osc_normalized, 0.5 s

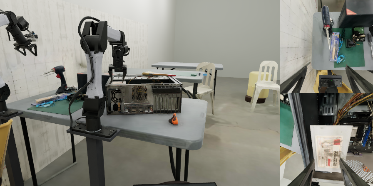R 323 -262 185, 9 11 -99, 44 -90 -6, 57. L 270 354 328, 48 0 -88, -1 -100 -1, 92. Camera -613 -773 393, 90 35 -26, 37 -93 0

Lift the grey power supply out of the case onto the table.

[-0.021, 0.003, -0.103, 0.041, 0.153, -0.008, -0.23, 0.000, 0.000, 0.000, 0.000, 0.000, 0.000, -1.00]
